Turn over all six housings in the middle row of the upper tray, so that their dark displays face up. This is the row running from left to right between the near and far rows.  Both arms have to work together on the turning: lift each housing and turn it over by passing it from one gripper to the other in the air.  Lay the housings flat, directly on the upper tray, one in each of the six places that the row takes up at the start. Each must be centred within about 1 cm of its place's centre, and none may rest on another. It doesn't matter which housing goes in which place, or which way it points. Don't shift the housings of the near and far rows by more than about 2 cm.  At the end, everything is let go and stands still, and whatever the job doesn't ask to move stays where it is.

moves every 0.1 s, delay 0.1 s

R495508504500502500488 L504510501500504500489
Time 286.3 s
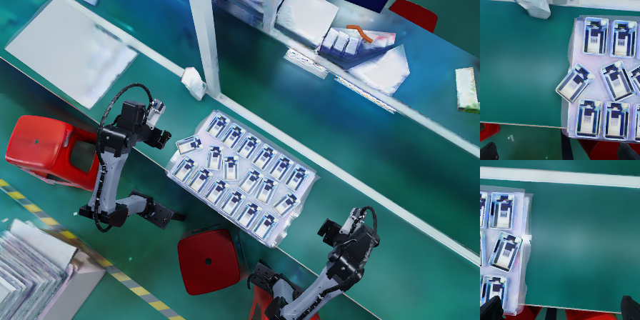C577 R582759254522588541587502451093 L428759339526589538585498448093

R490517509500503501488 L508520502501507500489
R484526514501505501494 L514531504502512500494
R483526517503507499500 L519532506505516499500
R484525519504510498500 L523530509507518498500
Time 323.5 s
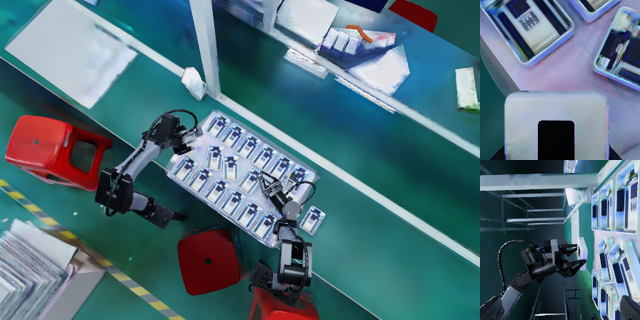C577 R520796306442501582499600498092 L447818345544588520529507405067

L498514497495499502500
L499513497494499501500
L499511497495499501500
L500506497496499500500
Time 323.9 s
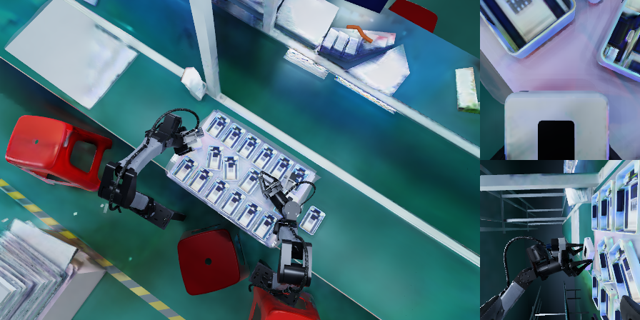C577 R520796306442501582499600498092 L447823345541590516529503404067

L501504497497500500500
L502503496497500499500
L502505495496500500500
L502504495497500500500
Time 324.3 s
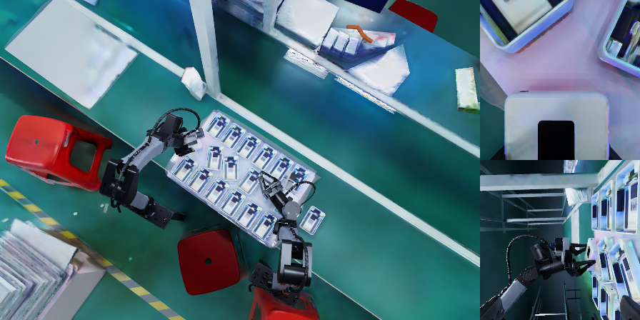C577 R520796306442501582499600498092 L446825345540591513529501404067

L502502495
L501499497
L501499497
L501499497
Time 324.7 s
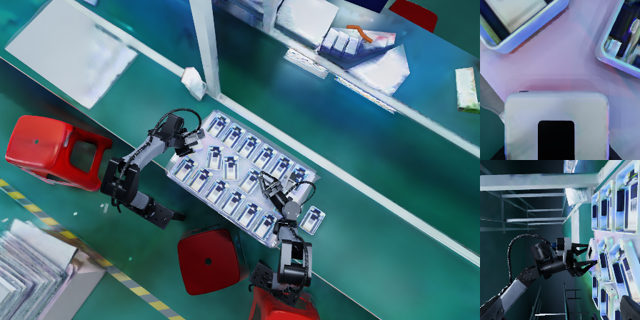C577 R520796306442501582499600498092 L447826344539591512528501404067

L500499497
L500499497
L500499497
L500499497
L500499497
L501499497
L501499498
L501499498
hold
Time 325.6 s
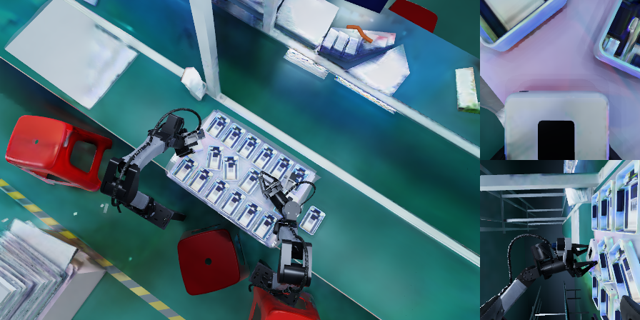C577 R520796306442501582499600498092 L447826344539591511529500404067

hold
hold
hold
L500499500500500499514
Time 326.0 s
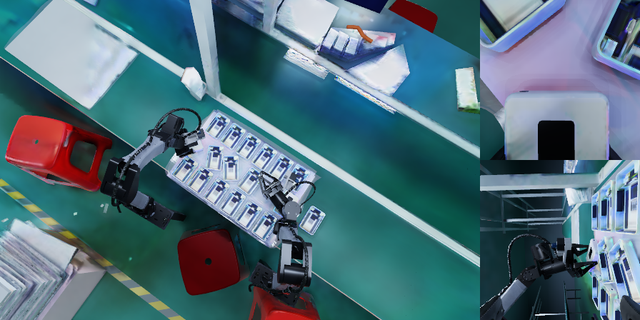C577 R520796306442501582499600498092 L447826343540591511529499404067

L500499500500500499512
L500490500503500498508
L499481501506500497500
L499474501509500497500
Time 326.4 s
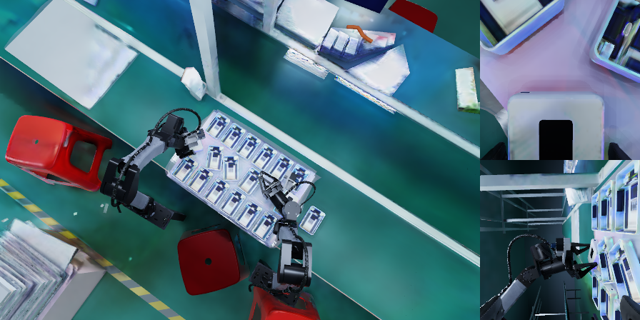C577 R520796306442501582499600498092 L447825344541590512529500404079

L499474499509500497500
L503486494505495498500
L508498489500491499500
L516506485497483500500
